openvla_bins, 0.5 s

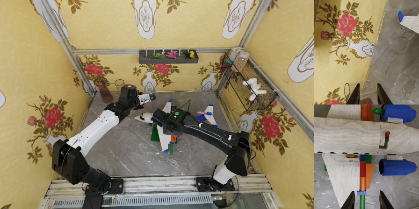R 94 140 725, 15 24 96, 99 2 -16, 35. L -90 -49 767, 31 -33 89, 26 93 25, 24. Camera 849, 0 -64 -77

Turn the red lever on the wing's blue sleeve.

121 137 136 129 132 124 98 129 128 128 129 128 128 67
